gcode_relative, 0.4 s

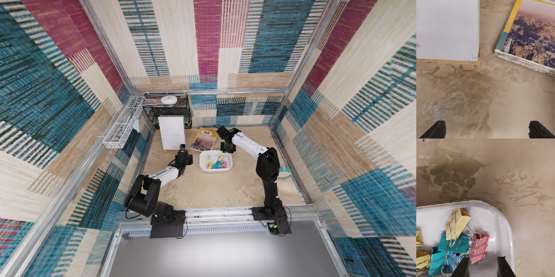R 386 -91 119, 18 -4 -98, -13 -99 2, 23. L 376 219 90, 76 1 -65, 1 -100 0, 73. Camera -111 51 901, 63 -1 -78, -4 -100 -2

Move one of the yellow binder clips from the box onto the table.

T1 G91 G1 X-6.0 Y18.4 Z-1.3 A-2.2 B2.4 C29.0 S45.8
T2 G91 G1 X-0.8 Y-0.8 Z0.0 A0.0 B0.0 C0.0 S72.1
